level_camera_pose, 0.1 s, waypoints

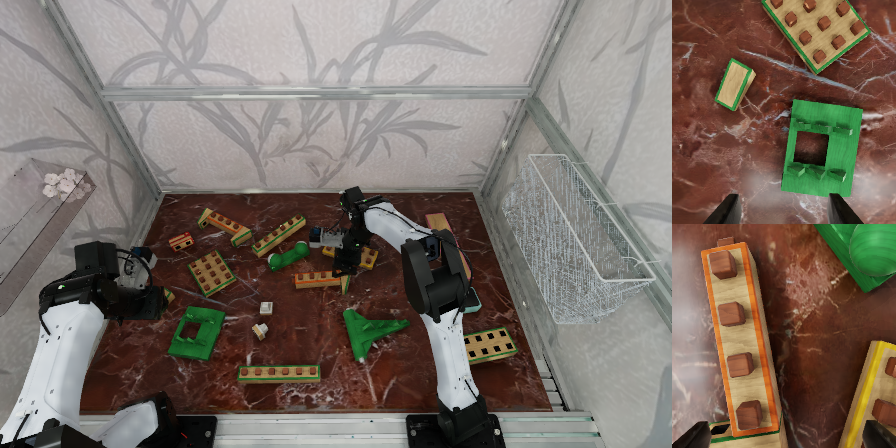R -2 812 542, -42 91 -1, 8 4 100, 84. L -413 705 359, 0 91 42, 100 0 0, 49. Camera 876, 0 77 64, 100 1 0
R500703386458591499508504600084 L397676340500591542600500500049

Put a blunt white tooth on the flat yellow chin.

R510699393468595507527502596083 L397676340500591541600500500049
